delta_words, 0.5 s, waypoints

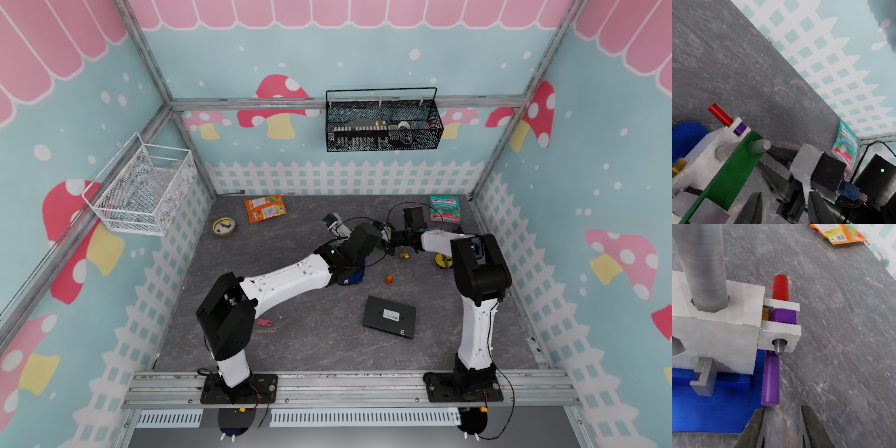R 121 812 577, -84 48 24, 15 -22 96, 23. L 67 669 499, 16 50 85, 68 -68 27, 28. Camera 876, 0 78 63, 100 0 0

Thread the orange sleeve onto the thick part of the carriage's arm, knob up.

R up 1 away 1 tipaway 0 open 1 L right 89 down 95 near 59 tipaway 6 cw 18 tipleft 32 open 5
